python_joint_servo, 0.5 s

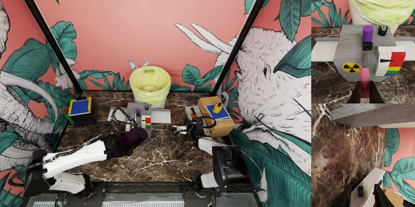R joints 4 84 30 17 -8 -90, 376 -257 81, 79 19 -59, 59 3 80, 36. L joints -63 78 63 -33 -50 -41, 264 57 233, 86 -5 -50, -6 -100 0, 14. Camera -122 -35 904, 63 -3 -77, -1 -100 3
right.servo_j([0.072, 1.466, 0.529, 0.294, -0.148, -1.566])
right.gripper.move(0.036)
left.servo_j([-1.107, 1.366, 1.092, -0.583, -0.869, -0.710])
left.gripper.move(0.014)

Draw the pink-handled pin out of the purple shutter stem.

right.servo_j([-0.005, 1.442, 0.692, 0.106, 0.081, -1.283])
left.servo_j([-0.957, 1.310, 1.040, -0.461, -0.762, -0.543])
left.gripper.move(0.000)
